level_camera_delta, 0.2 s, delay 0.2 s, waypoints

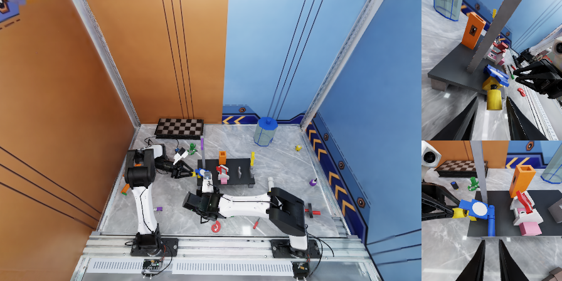R -19 793 376, -1 53 85, 100 0 2, 21. L -112 807 458, 95 26 -16, 2 -58 -82, 46. Camera 897, -1 77 64, 100 1 0

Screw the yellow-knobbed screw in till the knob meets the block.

R500500500499499500499 L501499497496500498499
